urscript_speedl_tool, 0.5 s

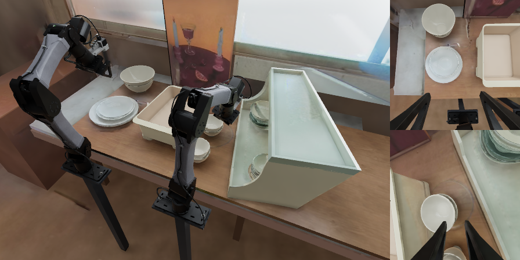R 125 721 850, 4 88 47, 80 26 -54, 35. L -408 524 936, 19 87 46, 91 3 -42, 92. Camera 850, -1 68 73, 100 1 0

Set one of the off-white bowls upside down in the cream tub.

speedl(in_tool([-0.001, -0.001, 0.003, 0.00, 0.00, 0.00]), a=5) # right
rq_move(160) # right
speedl(in_tool([0.000, 0.000, 0.000, 0.00, 0.00, 0.00]), a=5) # left
rq_move(0) # left
